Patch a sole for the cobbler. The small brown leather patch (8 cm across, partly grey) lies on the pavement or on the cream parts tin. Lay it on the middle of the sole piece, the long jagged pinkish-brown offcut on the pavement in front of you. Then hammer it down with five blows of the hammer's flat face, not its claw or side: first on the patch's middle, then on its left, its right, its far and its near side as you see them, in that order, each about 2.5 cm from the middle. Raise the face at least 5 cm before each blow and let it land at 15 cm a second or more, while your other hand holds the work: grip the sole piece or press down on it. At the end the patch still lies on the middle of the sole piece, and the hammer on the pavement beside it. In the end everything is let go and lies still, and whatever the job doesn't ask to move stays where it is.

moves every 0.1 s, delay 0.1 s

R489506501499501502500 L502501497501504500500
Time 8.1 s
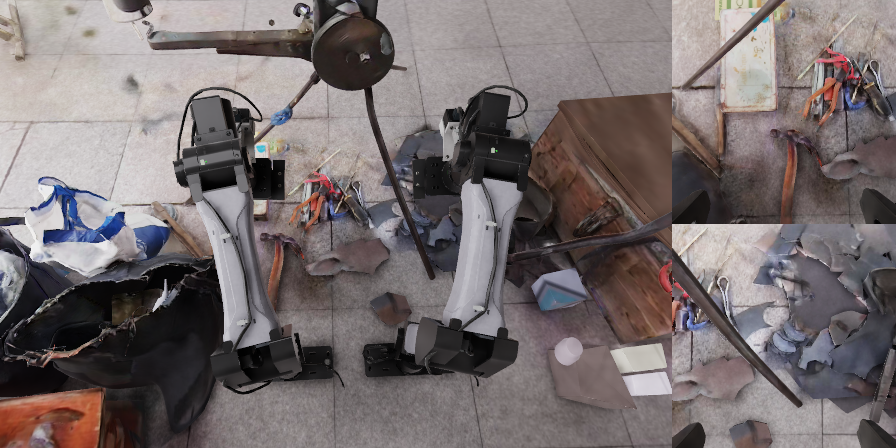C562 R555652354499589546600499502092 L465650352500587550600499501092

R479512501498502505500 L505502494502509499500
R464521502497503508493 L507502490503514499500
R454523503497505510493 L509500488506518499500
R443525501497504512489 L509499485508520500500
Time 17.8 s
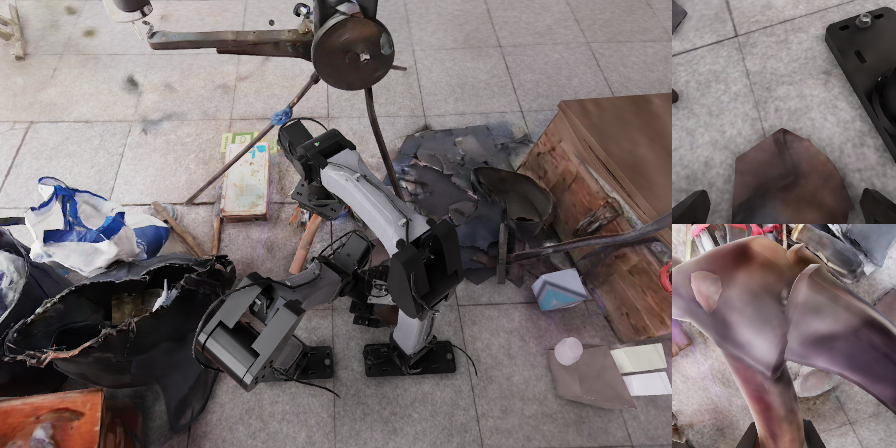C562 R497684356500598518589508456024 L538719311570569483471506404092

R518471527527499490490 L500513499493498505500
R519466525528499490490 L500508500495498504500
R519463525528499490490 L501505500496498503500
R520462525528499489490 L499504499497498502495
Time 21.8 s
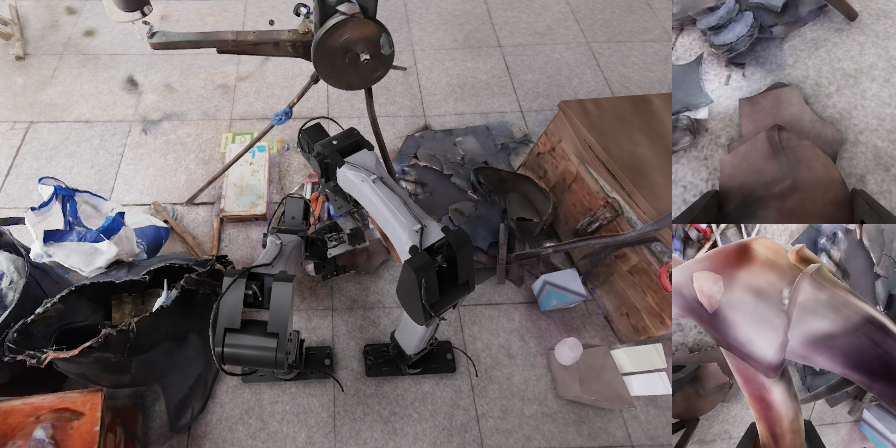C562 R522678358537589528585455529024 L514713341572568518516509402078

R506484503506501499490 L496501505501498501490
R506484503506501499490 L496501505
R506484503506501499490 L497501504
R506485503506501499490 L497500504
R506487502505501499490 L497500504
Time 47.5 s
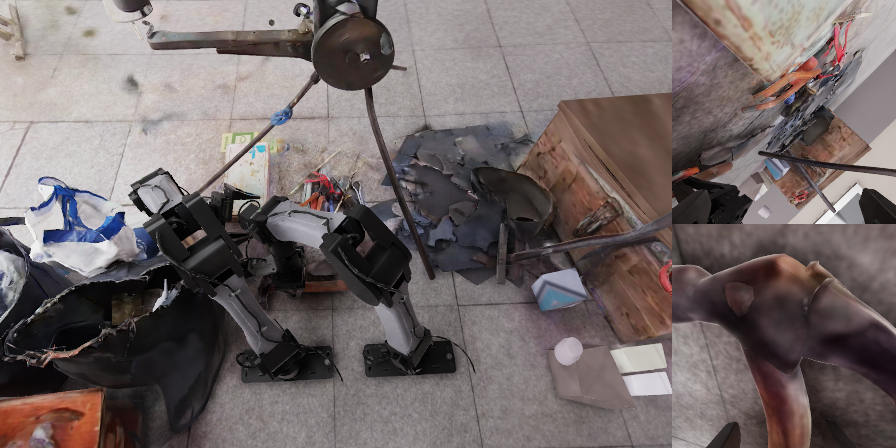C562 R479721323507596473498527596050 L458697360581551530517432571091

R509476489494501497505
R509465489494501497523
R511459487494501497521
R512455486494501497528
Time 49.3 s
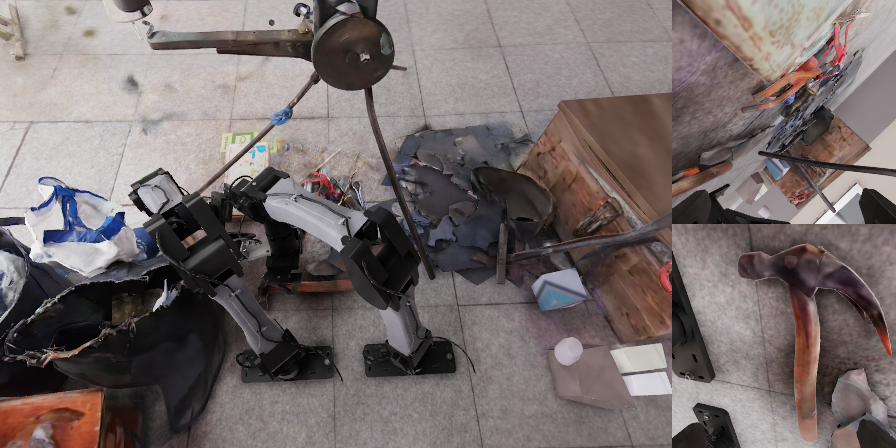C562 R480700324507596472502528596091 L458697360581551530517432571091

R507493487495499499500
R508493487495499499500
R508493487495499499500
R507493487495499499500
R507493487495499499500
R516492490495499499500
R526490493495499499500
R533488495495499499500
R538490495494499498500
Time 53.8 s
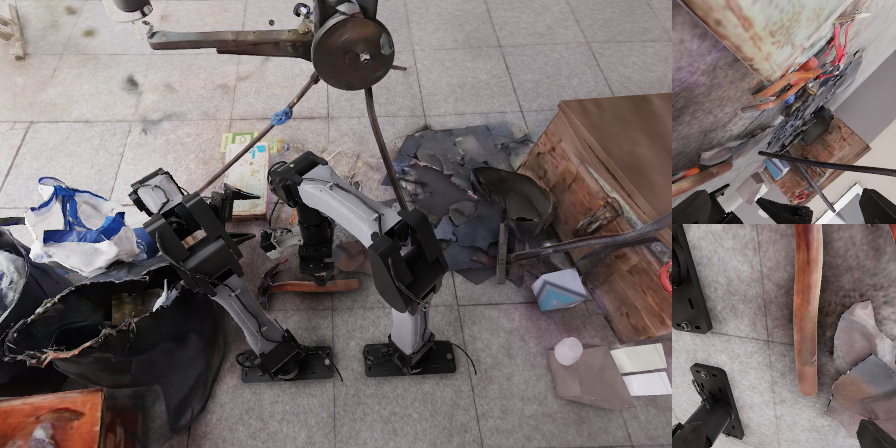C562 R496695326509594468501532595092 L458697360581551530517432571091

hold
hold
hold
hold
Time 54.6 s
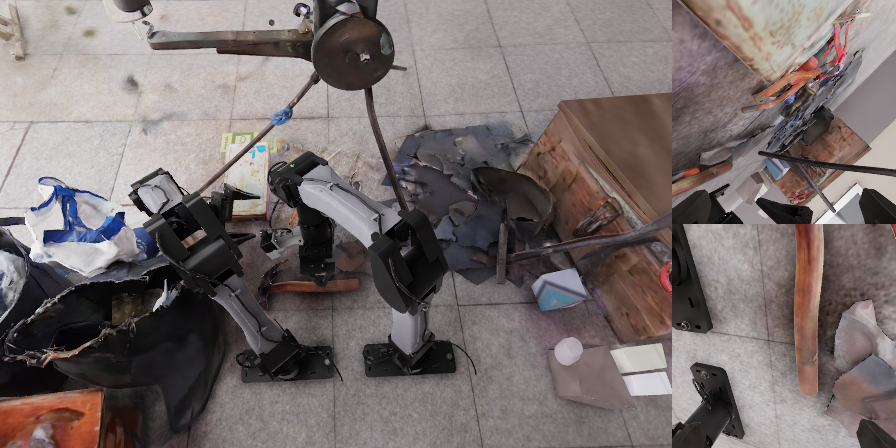C562 R496695326509594468501532595092 L458697360581551530517432571091

hold
hold
hold
hold
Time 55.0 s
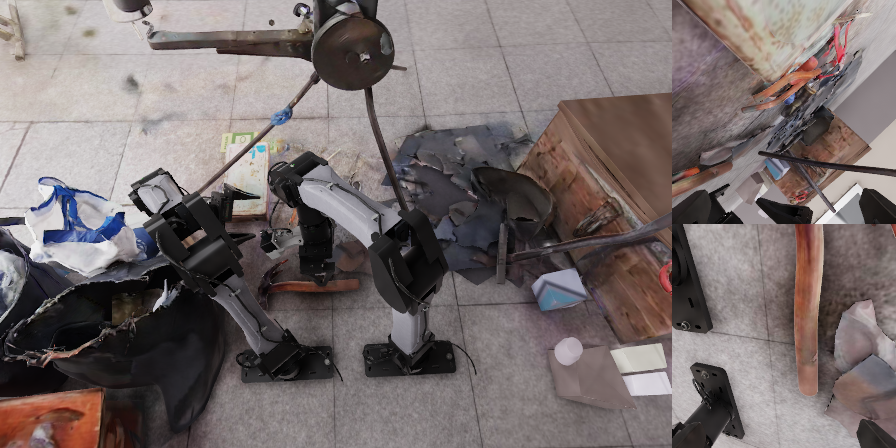C562 R496695326509594468501532595092 L458697360581551530517432571091

done
